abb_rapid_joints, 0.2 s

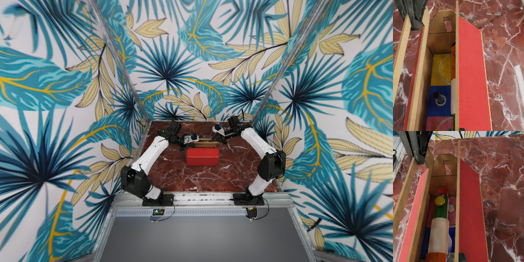R joints 16 100 90 -56 -58 -58, 331 -63 249, -4 87 -48, 100 -1 -9, 2. L joints -21 85 80 -55 46 60, 278 67 253, 5 -78 -62, -100 1 -10, 2. Camera -105 62 890, 63 -2 -78, -1 -100 2
T_ROB_R: MoveAbsJ [15.9,99.7,89.6,-56.2,-57.7,-58.1], vmax, fine, tool0;
T_ROB_R: g_MoveTo 2.4;
T_ROB_L: MoveAbsJ [-20.8,85.2,79.7,-55.1,45.7,59.9], vmax, fine, tool0;
T_ROB_L: g_MoveTo 2.4;

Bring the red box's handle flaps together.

T_ROB_R: MoveAbsJ [16.5,97.8,87.8,-55.5,-56.3,-57.9], vmax, fine, tool0;
T_ROB_R: g_MoveTo 0.0;
T_ROB_L: MoveAbsJ [-20.4,87.1,80.6,-55.5,46.9,59.7], vmax, fine, tool0;
T_ROB_L: g_MoveTo 0.0;
